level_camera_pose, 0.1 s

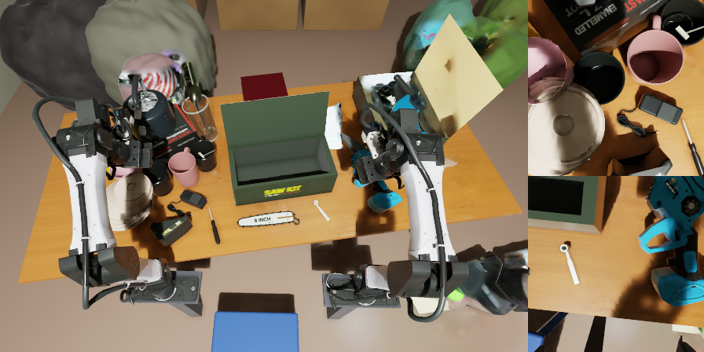R 275 713 445, -9 93 36, 97 0 25, 71. L -366 678 477, 0 89 46, 100 -1 1, 92. Camera 978, -2 85 52, 100 2 0
R569678361491593536597500525071 L409670369500589546600499501092

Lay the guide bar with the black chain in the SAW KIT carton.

R561681359486593534592499540070
